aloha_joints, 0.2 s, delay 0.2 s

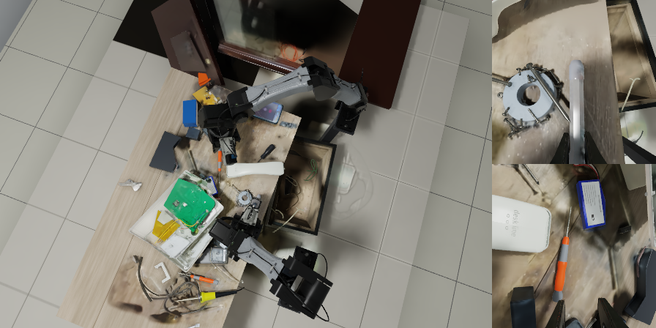R joints 36 132 116 -50 -17 -86, 414 17 87, 14 47 -87, 79 48 38, 30. L joints -12 93 40 -30 37 78, 228 186 17, -3 -62 -79, -100 4 1, 15. Camera 215 264 1153, 8 -21 -97, -94 -34 -1
[-0.209, 1.624, 0.703, -0.530, 0.654, 1.357, 0.16, 0.627, 2.308, 2.022, -0.869, -0.304, -1.500, 0.33]

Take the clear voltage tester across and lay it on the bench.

[-0.202, 1.622, 0.681, -0.516, 0.652, 1.370, 0.00, 0.610, 2.446, 2.167, -0.963, -0.367, -1.523, 0.32]
